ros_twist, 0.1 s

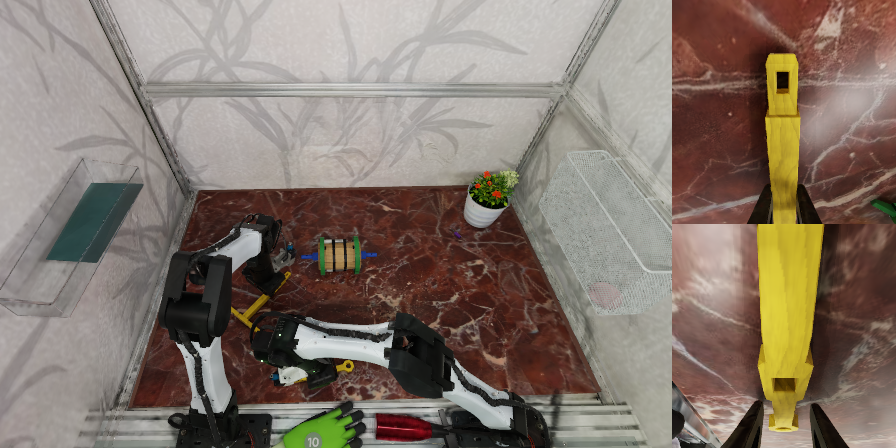R 131 72 16, 8 -34 -94, 97 25 0, 32. L 338 242 21, -4 -1 -100, -62 -79 3, 15. Camera -124 66 885, 63 -1 -78, -1 -100 1

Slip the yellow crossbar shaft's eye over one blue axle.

right_twist: {linear: {x: 0.020, y: -0.020, z: 0.066}, angular: {x: 0.23, y: -0.43, z: -0.29}}
right_gripper: {position: 0.032}
left_twist: {linear: {x: 0.000, y: 0.000, z: 0.000}, angular: {x: 0.00, y: 0.00, z: 0.00}}
left_gripper: {position: 0.000}
